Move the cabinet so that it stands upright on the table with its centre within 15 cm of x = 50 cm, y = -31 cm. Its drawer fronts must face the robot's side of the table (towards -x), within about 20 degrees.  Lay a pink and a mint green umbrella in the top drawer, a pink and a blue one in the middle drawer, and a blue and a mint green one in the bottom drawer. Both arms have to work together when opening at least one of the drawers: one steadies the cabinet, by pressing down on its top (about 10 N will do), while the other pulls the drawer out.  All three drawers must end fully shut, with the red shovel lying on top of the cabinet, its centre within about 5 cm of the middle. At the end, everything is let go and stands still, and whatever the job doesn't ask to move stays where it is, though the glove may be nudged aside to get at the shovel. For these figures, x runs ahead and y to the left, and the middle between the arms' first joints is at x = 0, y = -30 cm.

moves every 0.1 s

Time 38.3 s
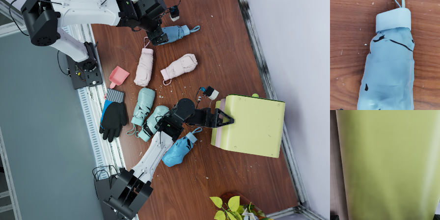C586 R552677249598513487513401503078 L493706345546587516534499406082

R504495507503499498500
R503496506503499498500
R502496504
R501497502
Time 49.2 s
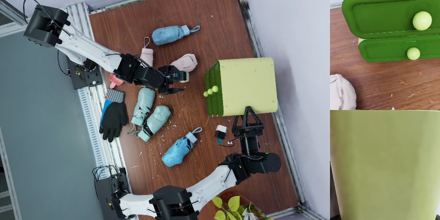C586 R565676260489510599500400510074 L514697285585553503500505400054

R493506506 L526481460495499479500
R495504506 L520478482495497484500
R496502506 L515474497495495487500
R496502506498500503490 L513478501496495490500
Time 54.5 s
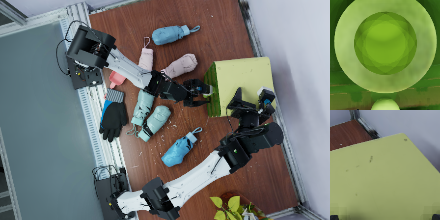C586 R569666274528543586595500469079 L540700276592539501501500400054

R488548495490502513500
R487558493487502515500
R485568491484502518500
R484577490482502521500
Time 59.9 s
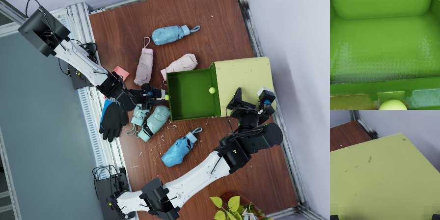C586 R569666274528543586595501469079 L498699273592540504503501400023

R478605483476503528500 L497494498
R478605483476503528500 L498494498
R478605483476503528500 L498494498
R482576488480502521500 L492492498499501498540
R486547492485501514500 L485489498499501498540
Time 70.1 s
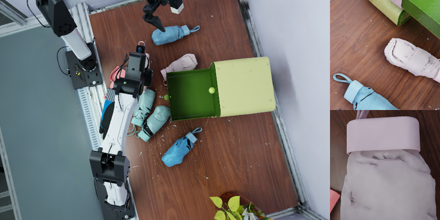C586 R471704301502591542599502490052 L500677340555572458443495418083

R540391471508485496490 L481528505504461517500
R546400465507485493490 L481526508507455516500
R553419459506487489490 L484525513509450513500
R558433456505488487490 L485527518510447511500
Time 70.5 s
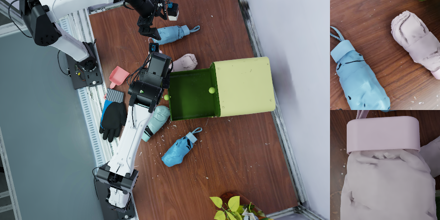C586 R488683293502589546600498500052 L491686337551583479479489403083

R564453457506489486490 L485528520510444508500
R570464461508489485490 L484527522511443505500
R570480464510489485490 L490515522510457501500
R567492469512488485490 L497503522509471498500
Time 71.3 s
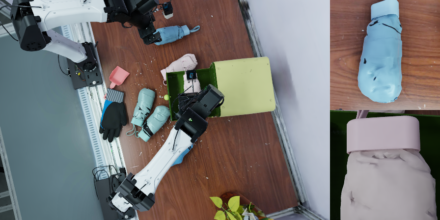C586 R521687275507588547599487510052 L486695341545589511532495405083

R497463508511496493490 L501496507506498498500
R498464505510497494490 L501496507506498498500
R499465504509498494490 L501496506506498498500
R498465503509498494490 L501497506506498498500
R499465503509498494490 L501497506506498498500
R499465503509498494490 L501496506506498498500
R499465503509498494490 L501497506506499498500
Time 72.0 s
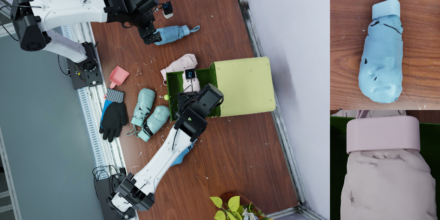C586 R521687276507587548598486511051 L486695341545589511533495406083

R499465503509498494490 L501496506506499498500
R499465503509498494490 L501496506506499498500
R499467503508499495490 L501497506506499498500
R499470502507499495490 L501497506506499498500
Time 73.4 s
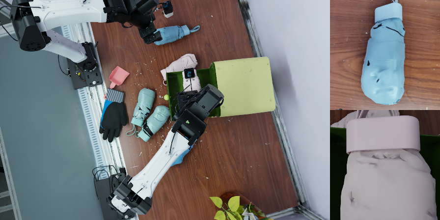C586 R521682277509585552598483512051 L486695342546588513533497406083

R500484500504500497490 L499499503504499499500
R500484500504500497490 L499499503504499499500
R500484500504500497490 L499499503504499499500
R505497501503500494490 L509519506504502499500
R509509501502500491490 L520538508503505499500
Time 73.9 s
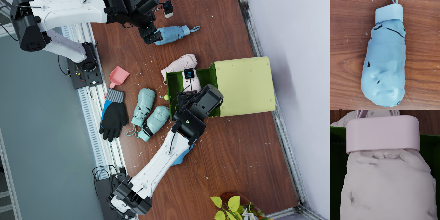C586 R521684276509585552598482512051 L487697342546588513533497406083

R514520501501500488490 L527553510503506499500
R519523502500500486490 L531556511504507498500
R521516505502501486490 L531544511505506495500
R522509508504501486490 L532533511505504493500
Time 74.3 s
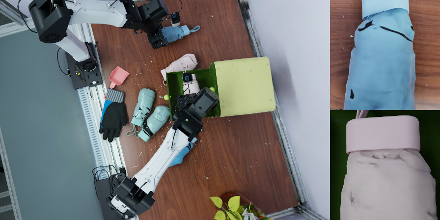C586 R523696275514586549596477514051 L494716343542590510529497404083

R521509508505501488490 L530528511505503493500
R520512506504501490490 L527529510504502495500
R517507505503501492490 L518520507504502496500
R514501504503501493490 L512510505504502496500
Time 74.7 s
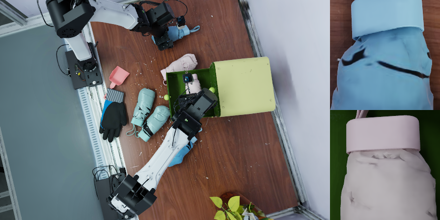C586 R525699277519584551594470514051 L499725346544589511528497404083

R512499503502501495490 L508499504504502496500
R510501501501502496490 L505499503504502497500
R509502500500502497490 L502500502503502498500
R508502500500502497490 L501501502503502499500
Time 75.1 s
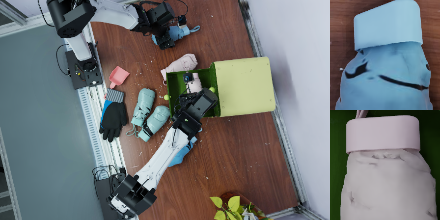C586 R526699277520583553594469514051 L501724346547588512528498404083

R508502499500502497490 L501501501503502499500
R508502499500502497490
R509502498500502498490 L500502501
R508502498500502498490 L500502501
R508502499 L499502501
R506502499 L499502501
R507502499 L499502501
R507502499 L499502501
R507502499 L499502501
R507502499 L499502501
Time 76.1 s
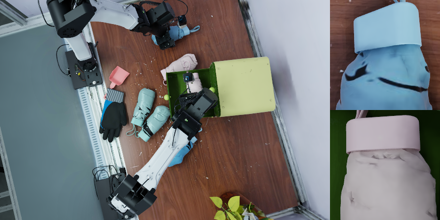C586 R526699278520583553594468514051 L501724346547587512527498404083

R507502499 L499502501
R506502500
R504503500
R503503499
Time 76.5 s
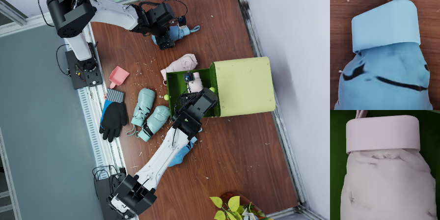C586 R527698278522582553593467513051 L501724346548587512526499403083

R502504499
R502504499
R502503499
R502503499
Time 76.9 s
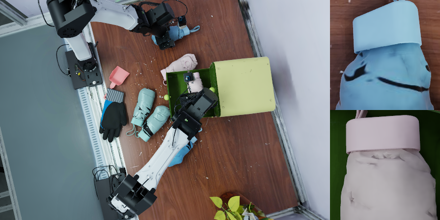C586 R527699278522582553593467513051 L501724347548587513526500403083

R502503499
R502503499499500500514 L500500499499499500460
R502503499499500500513 L500500499499500500460
R502503499499500500511 L500500499499500500460
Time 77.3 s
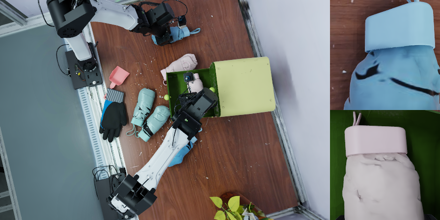C586 R527698278522582553593466513063 L501724347548587514527500404047

R501503499 L500500498499500501460
R501504498 L500500498499500500460
R501504498 L500500498499500500460
R501504498 L500500498499500500460
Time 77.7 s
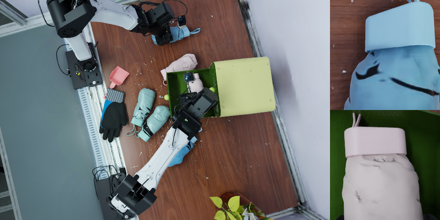C586 R527698278522582553593466513063 L501724347548587514527500404045

R499500498
R497496498
R493485497499501503500
R488474497499501504500
R483456496499501504500 L496491497
R479442495499501503500 L492482496
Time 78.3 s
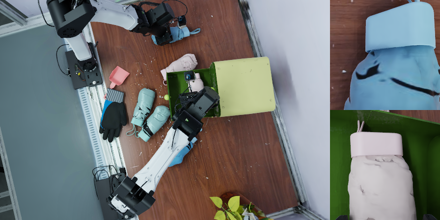C586 R527692278521582552594467513063 L501724347547587513527500404045

R474438484500504504500 L484465494
R467441472500506505500 L480449494
R466461445501514510500 L485437486500507497490
R470478426504522513500 L491434477500514495490
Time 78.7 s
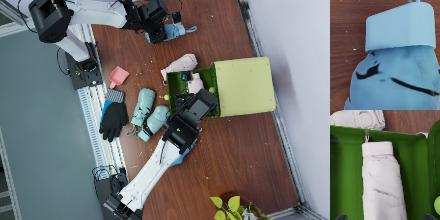C586 R520677270522582553595470506063 L495711344547587512525500403045

R477497414507528516500 L505435461500529492490
R490502415513533515500 L515436446500541489490
R496502422518534512500 L522437437500548487490
R495502428521534510500 L525436433500551485490
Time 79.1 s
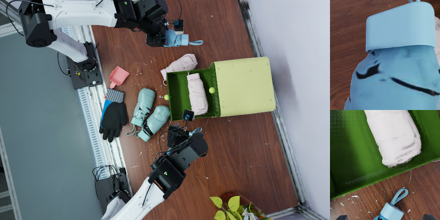C586 R516680240528582550595484472063 L499695329555583493488500401045

R495502431523534508500 L525438430501553486490
R495502433524535506500 L525442427503554487490
R496499458518524503500 L523454425505555492490
R497495485513512502500 L519466426508555497490
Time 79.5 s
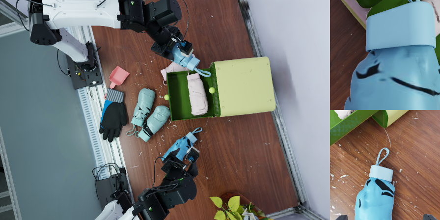C586 R515682217543574551580495440063 L509679307553579468440508421045

R499493505508503501500 L513480427509554502490
R498498506505501502500 L508489428508554505490
R496500504503500502500 L501506426504552508490
R496501503503500502500 L496519426499551512490
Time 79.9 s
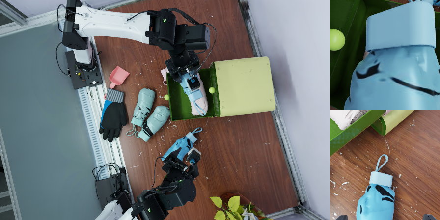C586 R516681218544572553579497438063 L517677283528584454408510463045

R495501503502500502500 L489517450497535511490
R495501502 L487507474496521507490
R495501502 L484493493496509504490
R495502502 L491484500495504500490
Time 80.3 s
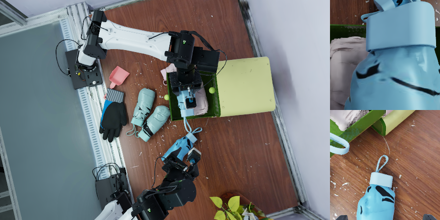C586 R516681218544572554579497438063 L514684273508587451401501486045

R495502502 L496483499494503499490
R495502502 L498483499494502498490
R495502502 L498483498494501499490
R495502502 L498484498494501499490
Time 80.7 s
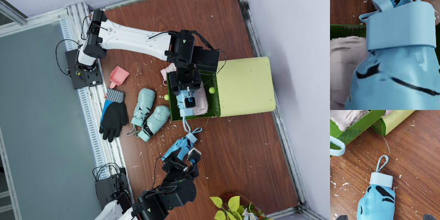C586 R516681218544572554578498438063 L514684274508587451401501487045

R495502502 L498484498494501499490
R496501502 L499484498494501499490
R497500501 L499484498494501498490
R497499501 L499485498495501498490
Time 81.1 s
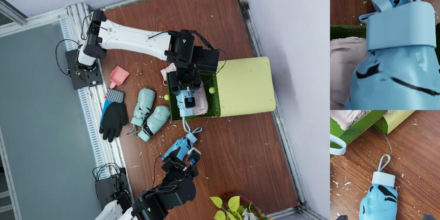C586 R516681219543572554578499438063 L514684273508587451401501487045

R498499501 L499485498495501499490
R498499500 L499485498495500499490
R498499500 L499485498495500499490
R498499500 L499486498495501499490
R498499500 L499486498495500499490
R498499500 L499486498495500499490
R498499500 L499487498495500499490
L499487498495500499490
L499487498495501499490
L499487498495500499490
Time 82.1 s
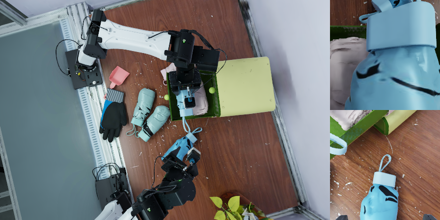C586 R515681219543572555579500438063 L514684273508587451401502487045

L499487498495500499490
L499487498495500499490
L499487498495501499490
L499487498495501499490
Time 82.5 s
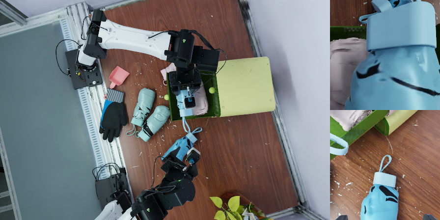C586 R515681219543572555579499438063 L514683273508586450401501487045

L499487499495500499490
L499488499495500499490
L499488499496500499490
L499489499496500499490
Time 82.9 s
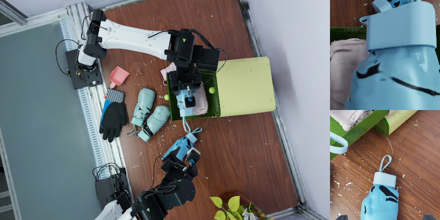C586 R515681219543572555579499438063 L514683273508586450401501487045

L499489499496501499490
L498489499496501499490
L497503499497501502490
L496518499499501505490
L496531499500501508490
L496539499500501509490
L500540499500501507490
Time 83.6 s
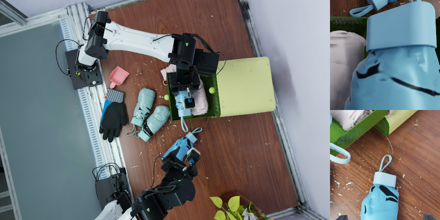C586 R515681219543572555579500438063 L512691274502587451401495487045

L501537499499501505490
L503533499499501503490
L503530500498501503490
L503522499
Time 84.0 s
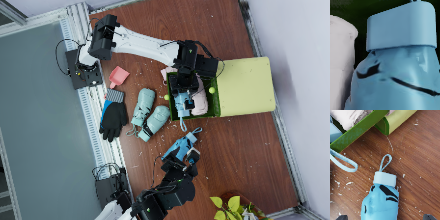C586 R515681219543572555579500438063 L512701273499587451401491487045

L501514499
L500507499
L500504499
L499504499
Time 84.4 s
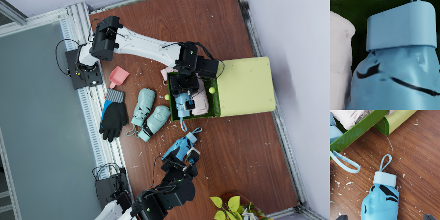C586 R515681219543572555579500438063 L513702273498587451401491488045

L499504499
L499504499
L499504499
L499504499
L499504499
L499504499
L499503500
hold
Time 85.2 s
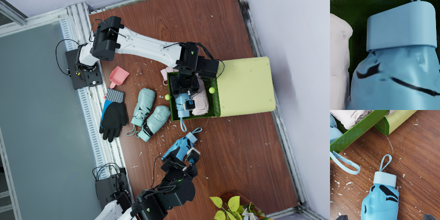C586 R515681219543572555579500438063 L513703273497586450401490488044

hold
hold
hold
L499501501500500500515
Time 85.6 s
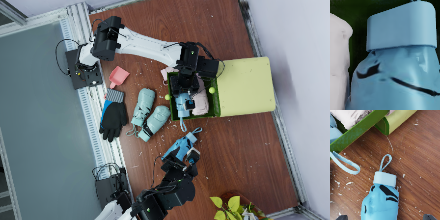C586 R515681219543572555579500438063 L513703273497586449401490489045

L499501500500500500515
L499501500500500500513
L498501501
L498501501
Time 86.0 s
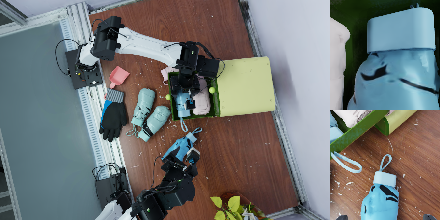C586 R515681219543572555579500438063 L513703273498586448401491489058

L498501501
L497495501
L497488501502500500500
L497475501502500498500
L496463501502499497500
L497445501502499497500
L498430502502499497500
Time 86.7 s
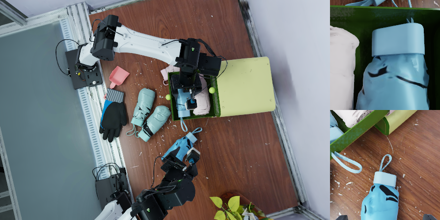C586 R515681219543572555579500438063 L515693273501585448401494489058

L488432502505493500500
L473453503509486506500
L451484505513474511500
L442492505516465507500
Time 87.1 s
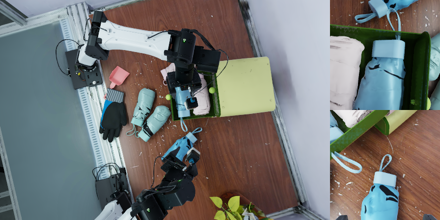C586 R515681219543572555579500438063 L507681272503588453403490477058

L440492505513456496500
L453489505509450484500
L468500507501445475500
L481509508496443469500
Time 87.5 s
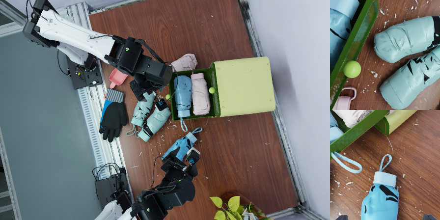C586 R515681219543572555579500438063 L481684273522592467419499442058

L502525502487445469500
L521531494479448469500
L546522491478459474500
L559507490480469478500
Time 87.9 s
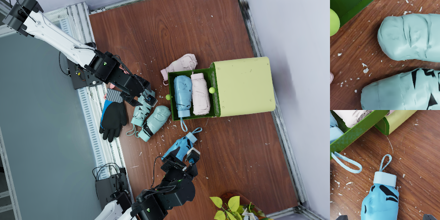C586 R515681219543572555579500438063 L477702272547584472446502416058

L566484492484479479500
L560479498490486483500
L548479502494490487500
L541478502496493489500
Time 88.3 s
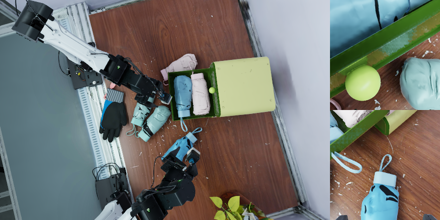C586 R515681219543572555579500438063 L491703271557577472457499410058

L542478501497495489500
L544480502498496491500
L555482504496490482500
L564480506494484472500
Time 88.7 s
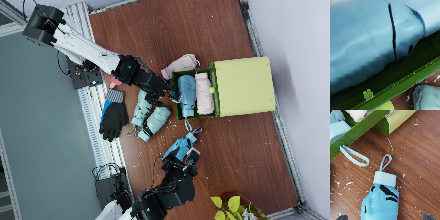C586 R515681219543572555579500438063 L502703271561574472460498408058

L571479508493478466500
L575476512492472463500
L578472515493467465500
L578468518495464467500
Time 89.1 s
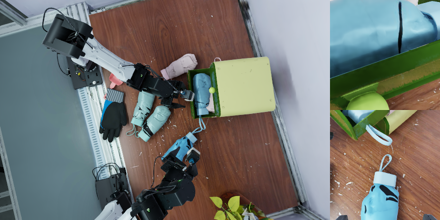C586 R515681219543572555579500438063 L518707272577560480474501403058

L569461516495467473500
L559457516496471476500
L546456515496476480500
L539462513497478484500
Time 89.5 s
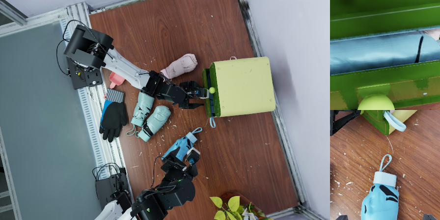C586 R515681219543572555579500438063 L536704274588547500498503400058

L526472512497483488500
L515480511498487491500
L507483510498490493500
L506484508499491493500
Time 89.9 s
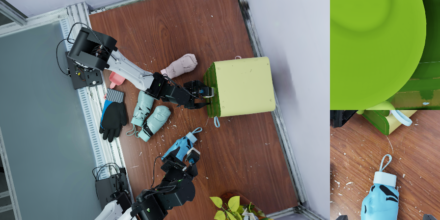C586 R515681219543572555579500438063 L540702275590544505504502400058

L506484507499492493500
L506484506499492493500
L506484506498492494500
L506484506498492494500
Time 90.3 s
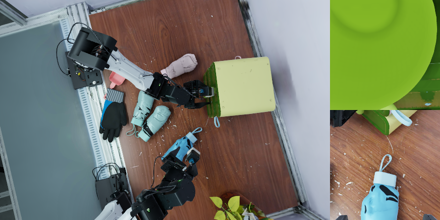C586 R515681219543572555579500438063 L540702275590544505505502400058

L506485506498493494500
L506485506499493494500
L506485506499493494500
L505485505499493494500
L506485505499493494500
L506485505499493494500
L506485506499493494500
L506485506499493494500
L506485506499493494500
L506484505499493493500
L505485505499493494500
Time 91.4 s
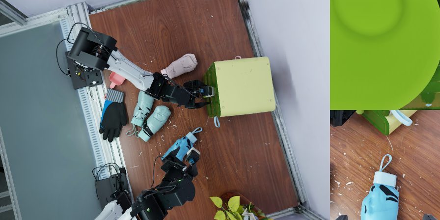C586 R515681219543572555579500438063 L540701276590543506506502400058

L505485505499493494500
L505486505499494494500
L505486504499494494500
L505487504499495494500
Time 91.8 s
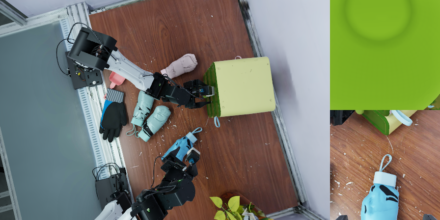C586 R515681219543572555579500438063 L540701276590543507507502400058

L505487504499495494500
L505487503499495494500
L508487504499495494524
L511487504499495494524
L510487504499495494513
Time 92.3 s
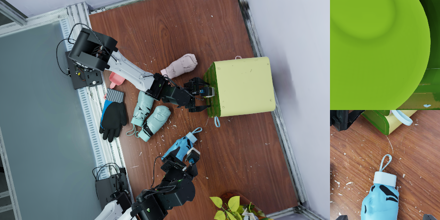C586 R515681219543572555579500438063 L541701275590543507507502400081

L509486504499495494500
L497482503498496495500
L486478502498496495500
L465476509497494500500
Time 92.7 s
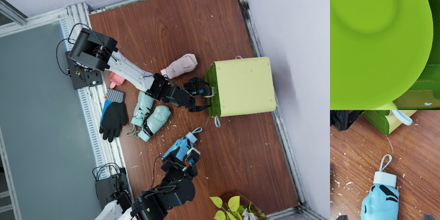C586 R515681219543572555579500438063 L539701276590544508507502400082

L447472519496491505500
L441473530493486513500
L442480540492482520500
L438496551491478529500
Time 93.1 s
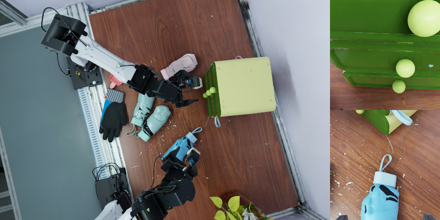C586 R515681219543572555579500438063 L523693282583555510515496401082

L432508557492475535500
L427508560491472538500
L422506559491470539500
L439503541494478529500
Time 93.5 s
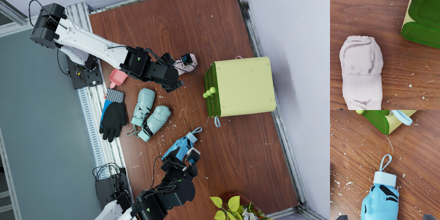C586 R515681219543572555579500438063 L507694298555581521540496409082

L456502525497486519500
L473501510500493510500
L485496505501496504500
L492492505501496500500
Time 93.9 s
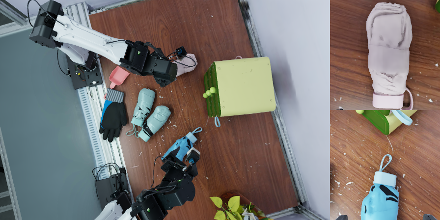C586 R515681219543572555579500438063 L498697302541588523547501412082

L496490504501497498500
L498489504502497497500
L498489504502497497500
L498489505502497497500
